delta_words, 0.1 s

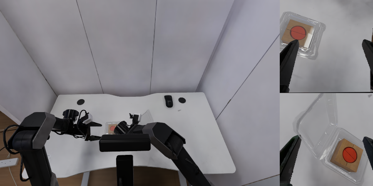R 26 781 429, 41 50 76, 91 -29 -30, 87. L -227 758 369, 85 50 16, 31 -23 -92, 88. Camera 891, 0 75 66, 100 0 0

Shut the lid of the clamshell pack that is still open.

R right 21 up 16 near 12 tipnear 3 cw 1 tipleft 2 open 1 L right 0 tipaway 0 open 1
